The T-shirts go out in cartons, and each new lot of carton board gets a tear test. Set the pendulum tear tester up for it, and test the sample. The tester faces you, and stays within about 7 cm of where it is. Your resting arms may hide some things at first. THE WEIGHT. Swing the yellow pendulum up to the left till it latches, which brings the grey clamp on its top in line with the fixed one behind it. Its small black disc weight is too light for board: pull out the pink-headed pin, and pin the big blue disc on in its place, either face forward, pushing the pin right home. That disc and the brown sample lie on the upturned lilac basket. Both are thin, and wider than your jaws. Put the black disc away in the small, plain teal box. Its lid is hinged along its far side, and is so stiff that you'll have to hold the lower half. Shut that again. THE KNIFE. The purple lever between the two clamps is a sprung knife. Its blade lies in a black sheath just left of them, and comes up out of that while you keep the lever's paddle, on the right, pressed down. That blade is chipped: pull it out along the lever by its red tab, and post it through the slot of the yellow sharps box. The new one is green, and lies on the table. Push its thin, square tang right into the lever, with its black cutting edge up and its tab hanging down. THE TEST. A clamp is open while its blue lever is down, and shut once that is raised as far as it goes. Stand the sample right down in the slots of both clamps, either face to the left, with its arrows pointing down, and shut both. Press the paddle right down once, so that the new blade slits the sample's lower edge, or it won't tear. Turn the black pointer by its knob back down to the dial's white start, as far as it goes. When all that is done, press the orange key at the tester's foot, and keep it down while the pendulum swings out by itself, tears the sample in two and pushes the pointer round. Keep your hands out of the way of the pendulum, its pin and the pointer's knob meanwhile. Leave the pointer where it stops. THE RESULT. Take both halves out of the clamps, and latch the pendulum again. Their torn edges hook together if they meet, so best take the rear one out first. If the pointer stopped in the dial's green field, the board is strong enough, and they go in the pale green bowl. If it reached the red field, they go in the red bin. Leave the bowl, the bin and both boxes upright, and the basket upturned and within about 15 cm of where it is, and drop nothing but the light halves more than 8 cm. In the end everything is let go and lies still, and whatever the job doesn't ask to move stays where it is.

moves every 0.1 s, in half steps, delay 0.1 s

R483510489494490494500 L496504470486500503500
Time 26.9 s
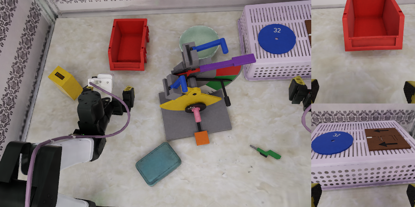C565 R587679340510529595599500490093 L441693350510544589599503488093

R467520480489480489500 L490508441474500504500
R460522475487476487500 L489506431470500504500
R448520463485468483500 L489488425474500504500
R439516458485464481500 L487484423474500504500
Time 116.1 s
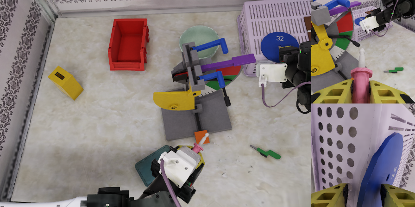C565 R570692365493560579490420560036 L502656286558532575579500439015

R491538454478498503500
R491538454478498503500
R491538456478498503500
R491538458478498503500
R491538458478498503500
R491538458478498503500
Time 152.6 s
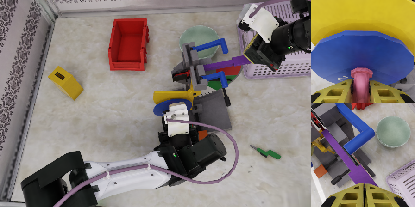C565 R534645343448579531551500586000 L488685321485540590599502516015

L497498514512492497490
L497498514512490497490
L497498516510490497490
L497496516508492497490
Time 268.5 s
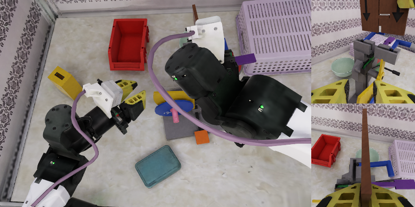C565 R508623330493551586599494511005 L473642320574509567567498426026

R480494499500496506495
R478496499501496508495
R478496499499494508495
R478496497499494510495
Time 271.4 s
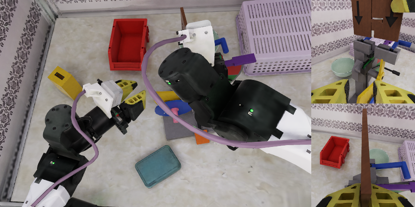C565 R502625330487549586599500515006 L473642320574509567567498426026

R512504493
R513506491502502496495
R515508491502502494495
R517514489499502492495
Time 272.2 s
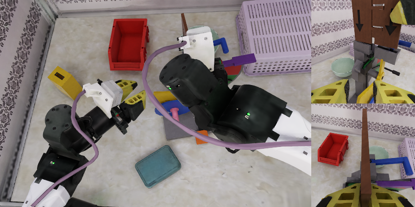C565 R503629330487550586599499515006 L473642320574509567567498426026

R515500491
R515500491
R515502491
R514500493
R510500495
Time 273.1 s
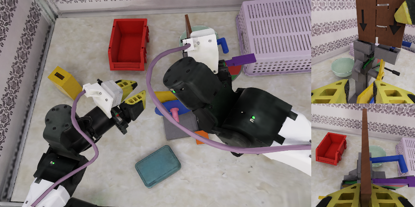C565 R505629329489550586599498514006 L473642320574509567567498426026

hold
hold
R498502502502498500495
R496502502
R494502502
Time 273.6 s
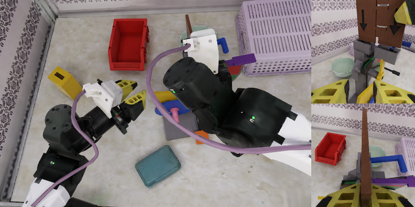C565 R505629329489550586599498514006 L473642320574509567567498426026

R494500504
R494504502
R496506502
R498508500
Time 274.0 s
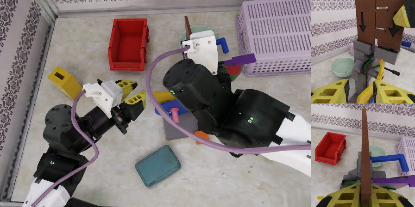C565 R504630329489549586599498514006 L473642320574509567567498426026

R500508500500498498495
R500506500
hold
hold
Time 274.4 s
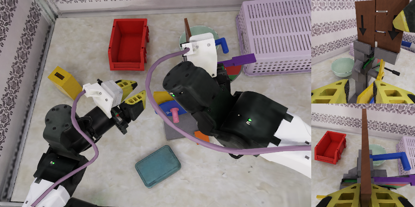C565 R504632329489549586599498514006 L473642320574509567567498426026

hold
R500500506500500498495
R499500510
R499502512500502500495
R497502512
R495504508504502502495
R494506506506502502495
R496510504508502501495
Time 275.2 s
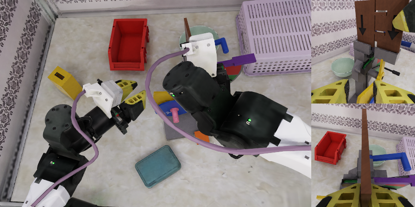C565 R504631329489549587599498514006 L473642320574509567567498426026

R500512502508500499495
R500512500508500499495
R500504500508500501495
R500502500506500502495
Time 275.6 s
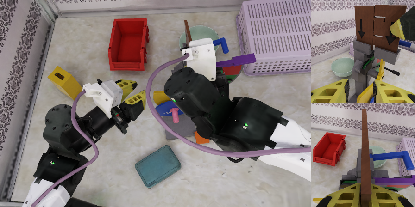C565 R504635329489546588599497514006 L473642320574509567567498426026

R500504500
R500508502
R500510502
R500508502
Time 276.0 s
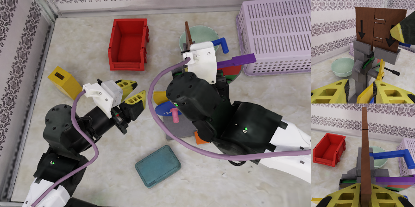C565 R504636329489544589599498514006 L473642320574509567567498426026

R500506500
R500506500
R500504500
R500504500
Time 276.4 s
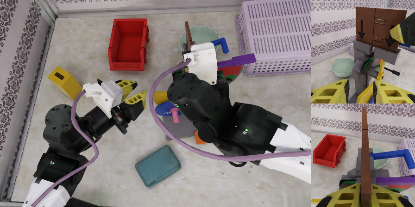C565 R504636329488543589599498514006 L473642320574509567567498426026

R500504500
R500504500
R500504500
R500504500
R500504500
R500504500
R500504500
R500504500
R500504500
R500504500
R500504500
R500504500
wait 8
R500502500
R500500502
hold
hold
R500500500500500500523
R500500500500500500523
R500500500500500500517
hold
hold
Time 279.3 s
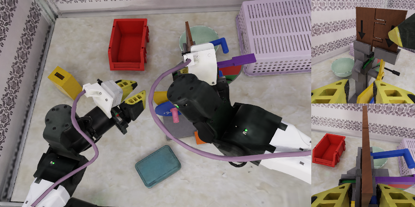C565 R504637329489544589599498514027 L473642320574509567567498426026

hold
R513494477500504498500
R529492454498510496500
R526488440496508500500
R526478436495504508500
R517478447487496523500
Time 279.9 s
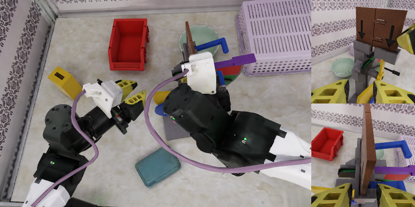C565 R505638323491546588599493514027 L473642320574509567567498426026

R507486455480488533500
R504496464473484542500
R498502468467478546500
R504500474465480550500
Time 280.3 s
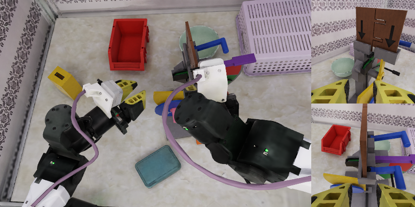C565 R507636317481551584598505519027 L473642320574509567567498426026

R509496477465480552500
R507492478463478554500
R503488478464476556500
R501486480466476556500
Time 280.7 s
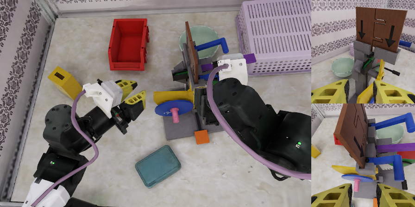C565 R511637317466558574594528522027 L473642320574509567567498426026

R499488480466474556500
R497484484468474558500
R495478488470474560500
R493474490474474560500
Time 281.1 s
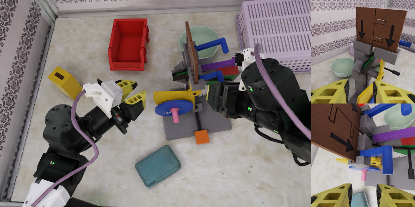C565 R516641317451562561585549519027 L473642320574509567567498426026

R493470492476474562500
R494470494478474562500
R498468496478474560500
R496468498487480547500
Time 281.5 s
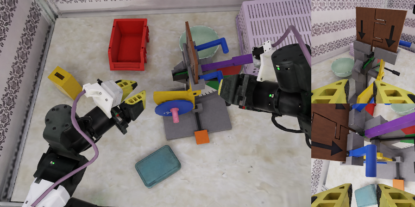C565 R521644319436559548572568512027 L473642320574509567567498426026

R494468500494486532500
R492476501499492520500
R494482502501496516500
R499486508501498512500
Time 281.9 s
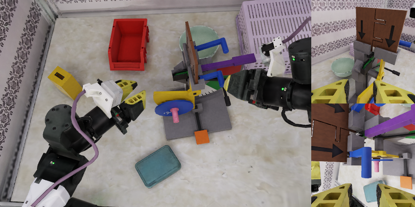C565 R523644320429555544564576510027 L473642320574509567567498426026

R501488510501500512500
R503486510503500510500
R503490512501500510500
R501490510501500510500
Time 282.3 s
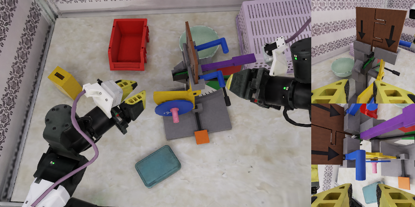C565 R524645321430555545565576508027 L473642320574509567567498426026

R497488508501498510500
R492488505501498510500
R492488505503496510500
R492486505503496510500
R492486505503496510500
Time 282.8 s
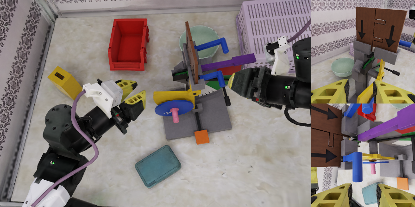C565 R525645322430555546565576507027 L473642320574509567567498426026

R492486505503496510500
R492488503501496508500
R494494500
R496498498
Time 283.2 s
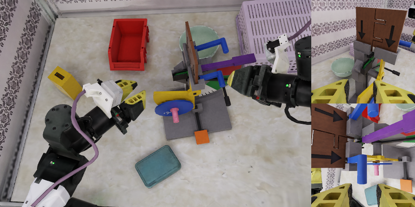C565 R524644322428552545562578509027 L473642320574509567567498426026

hold
hold
hold
hold
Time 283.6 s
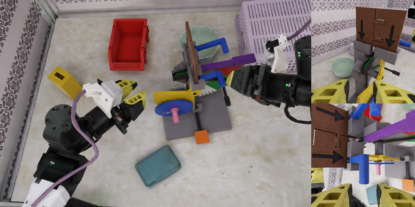C565 R524644322427552544561579509027 L473642320574509567567498426026

R493500512504504500500 L499498508497486490500
R484500527506506502500 L495498514493472482500
R474506530506506502500 L499504512488464473500
R472516530504506500500 L501514508486460467500
R469524518502502496500 L502526504481456461500
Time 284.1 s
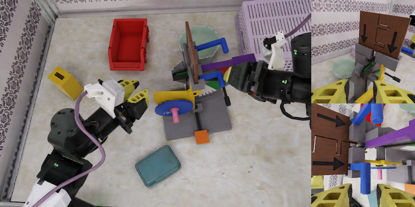C565 R522644325426550546560580509027 L475641321569506572573492432026

R469530510498498494500 L504528502481454457500
R480524507 L510524497481454453500
R490514505 L512524495481454451500
R498504504504504496492 L520528495479456449500
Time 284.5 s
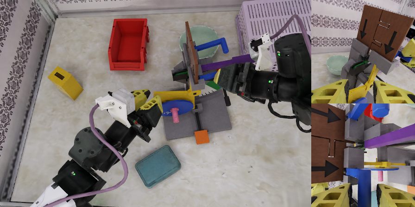C565 R518648326426552543560579509027 L481645317559503581578473444026

R498500504504504498492 L522534493479458447500
R498494498498506494495 L528538492477462447500
R497490492493508492500 L532542492474464446500
R499490492493508492500 L512528499483470457500
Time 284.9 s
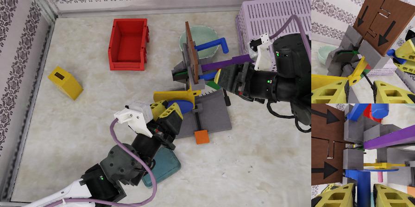C565 R517648327427552544561579508020 L491652314549504587577451459026

R492474499496508494500 L516526501481472459500
R486462503500508496500 L526524502481474459500
R484462505502506498500 L534528498482480465500
R470458502506500500500 L540534499480480469500
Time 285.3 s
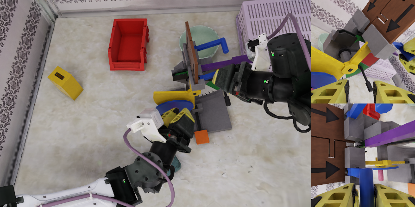C565 R516647326429555544563578504020 L497659313541507591572437473026

R458452497508496503500 L540538503478478469500
R456450495510492503500 L542538503480480473500
R468456498508494505500 L544554505476480477500
R480460499508496505500 L543566507475478482500
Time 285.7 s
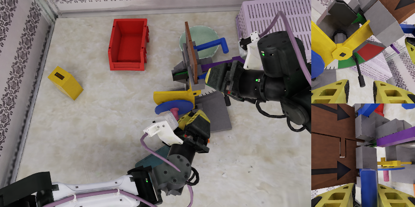C565 R512645326429555544563577505020 L505663313535510593564425484026

R484464499508498503500 L537562508477480487500
R486466499508498503500 L532568506477480489500
R486464501508498503500 L526566506477478489500
R486466501506498506500 L526564504477478491500
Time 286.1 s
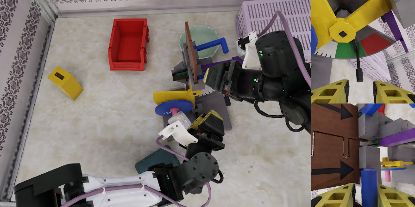C565 R511644326429555544563577506020 L513670314530517594555417497026

R490470501506498504500 L514556501482482497500
R494478502506498504500 L508544499488488503500
R498484502 L508536499493492509500
R500488502 L512530499497496510500
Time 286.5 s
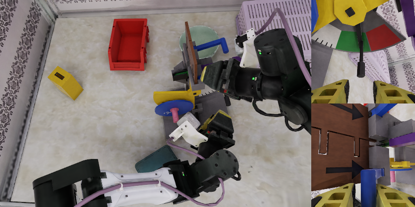C565 R510642325428554544562578507020 L518674315526522594549413507026

R500490502 L514528499497498510500
R500490502 L512526497497498512500
R500490502 L512526497499498512500
R500490502 L514526497499500512500
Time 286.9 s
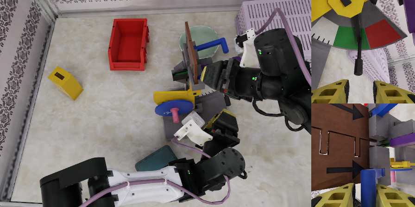C565 R510642325428554544562578508020 L521674316526522594548413508026

R500490502 L512528497497500512500
R500490502 L508526495497500512500
R500490502 L504524496499500512500
R500490502 L500528494497500512500
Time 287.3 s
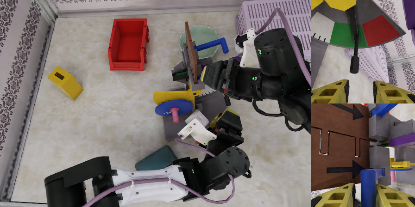C565 R510642325428553544562578508020 L523673316526522594548412508026

R500492502 L500530494497500512500
R498492500 L500530494497500512500
R498492500 L500530494497500512500
R498492500 L498526494499498512500
R498492502 L498514496499498508500
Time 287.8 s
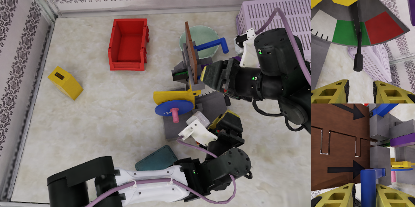C565 R510642325428553544562578508020 L524676316526524594550414508026

R498492500 L496504500
R498492502 L496498502
R500494502 L496498502
R500494502 L496498502
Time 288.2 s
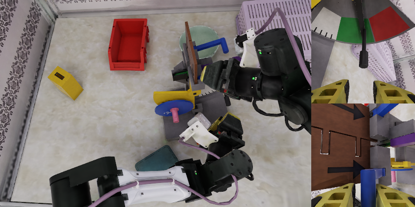C565 R510642325428553544562578508020 L524677315525525593553416509026

R498494500 L498498502
R498494500
R500494500
R500494502
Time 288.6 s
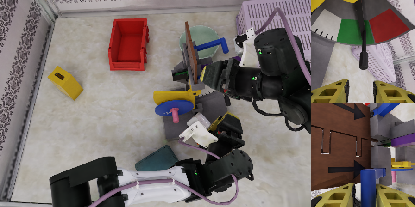C565 R509641325427553544562578508020 L523677316524525594553415509026

R498494502500502500500
R496494504500504500500
R494494502
R492494503500502500500
R494494502
R494494502
R494494502
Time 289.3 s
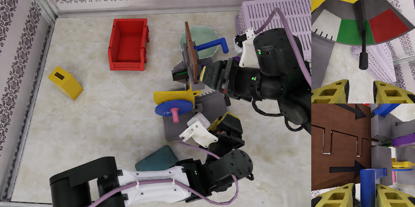C565 R509641325428553544563578508020 L523677316524525594553415509026

R494494502
R494494502
R494494502
R494494502
R494494502
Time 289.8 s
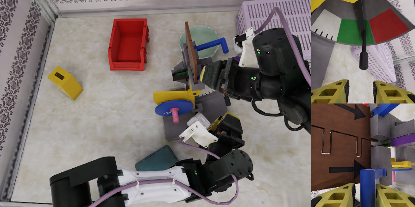C565 R509641325429554544563577508020 L523677316524525594553416509026

R494494502
R494494502
R504496496502496504506 L511496511502504496500
R515498489500492502506 L521494521504508494500
R533498478498492500500 L526496526504510494500
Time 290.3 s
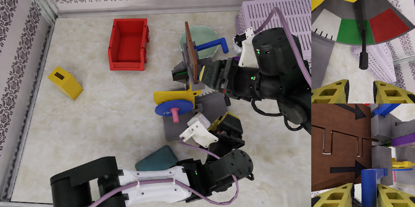C565 R509641325428554544563577508024 L524677316524525594552415509026

R548498467494492498500 L524498532502508496500
R558494474496490498500 L520500533502508498500
R565492482498488498500 L518502531500508498500
R557506508500486498500 L516504527500508500500
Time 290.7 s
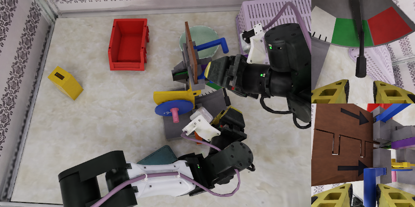C565 R513637326426550545560579511026 L526678321525523594551414508026

R550528531498486496500 L516502523500508500500
R547568545489488491500 L517500521500508500500
R543604547477492485500 L515500519500508500500
R541624537469494482500 L511502517500506500500
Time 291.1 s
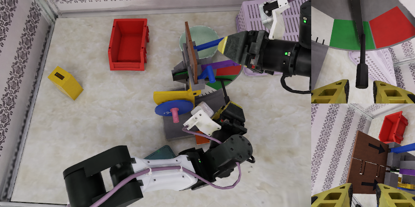C565 R519625334421537548554580526026 L526679324525524594551415508026

R540622523465496482500 L509502515
R537610514465498484500 L507502514500504500500
R534606506465500484500 L507500512
R534610500463500484500 L509498509
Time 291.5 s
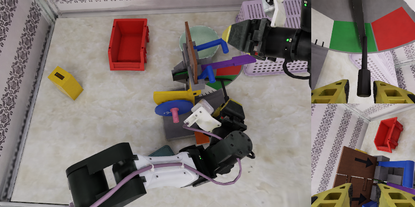C565 R522628342421538548554579528026 L526680326524524594552415509026

R532612496461500485500 L509498507
R532614496459504485500 L509498507
R534614494457508485500 L508498505
R534616494455512485500 L508498505
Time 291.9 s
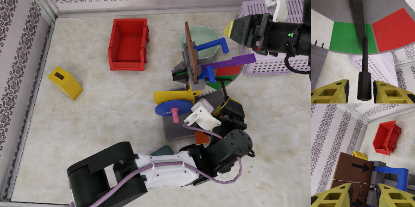C565 R523628345421538548555579528026 L526681327523524594552415509026

R536614498455514485500 L508496503
R536614496455514485500 L508498503
R536614496455514485500 L508498503
R534614492455512485500 L506498502
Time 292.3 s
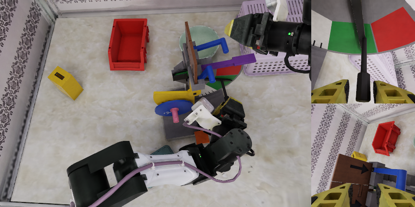C565 R523628345421538549555579528026 L527680327525524594551415508026

R534614492457512485500
R533614490457512485500
R533614490457512485500
R529610486457510485500
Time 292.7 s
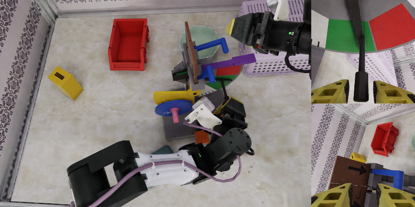C565 R525629347423539550556579526026 L527680327526524593552415507026

R521602479459506487500
R512582473463502490500
R508554471474500494500
R505530478482500495500
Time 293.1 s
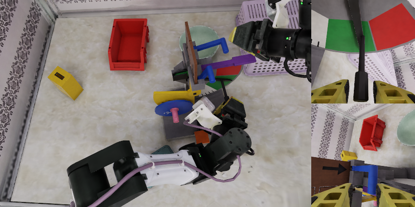C565 R527639347426548548560579514026 L527680327526524593552415507026

R503516482488498497500
R501508488492498499500
R499500492
R500496496
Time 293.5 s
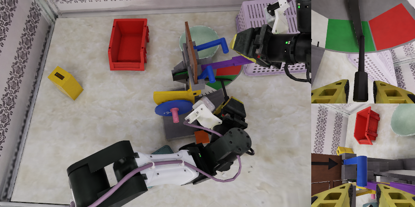C565 R528643345427553544562578508026 L528680327526524593552415507026

R498492498
R498490500
R498490500
R498490500
R498490502
R498490502
R498490500
R498490500
R496490500
R498492500
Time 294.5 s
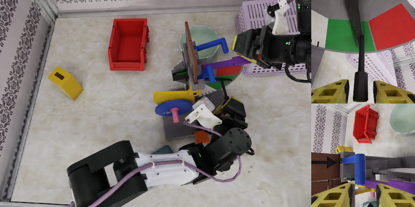C565 R528644344427553544562578507026 L528680327526524593552415507026

R498492502
R498494502
R498496502
hold
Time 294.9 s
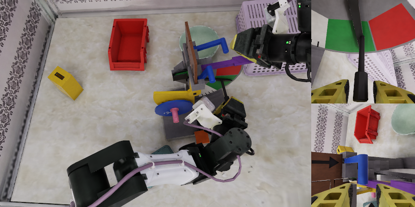C565 R528643344427552544561578509026 L528680327526524593552415507026

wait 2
R493502512502504502500 L490514499497498516500
R484504525506508502500 L480530497496498534500
R476510530504508502500 L472542496493498549500
R472520532502508500500 L464550494492498561500
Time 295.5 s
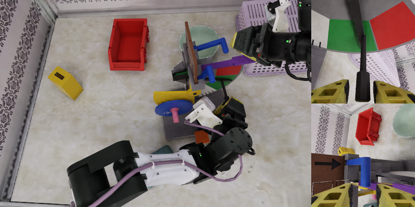C565 R527641346427551546561579511026 L527682327525526593556418508026

R467534522496504498500 L459550493490498567500
R467538514492502499500 L455548491490498569500
R477528512494504498500 L451548491490498569500
R487520511496506498500 L447546491490498569500
